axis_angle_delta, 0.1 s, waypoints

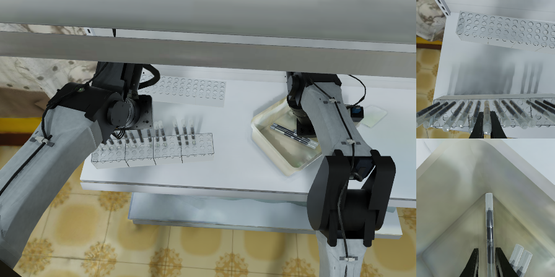R 521 -285 28, 12 -49 -87, -99 5 -16, 21. L 456 167 159, 50 9 -86, 13 -99 -3, 9. Camera 120 -18 711, 46 3 -89, 6 -100 0

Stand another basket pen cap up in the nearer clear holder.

right position: -0.2 0.0 -0.8; rotation: -0.48 0.87 0.10 0.4; gripper: 2.1
left position: -0.1 0.0 0.0; rotation: 0.21 -0.86 0.47 0.1; gripper: 0.1
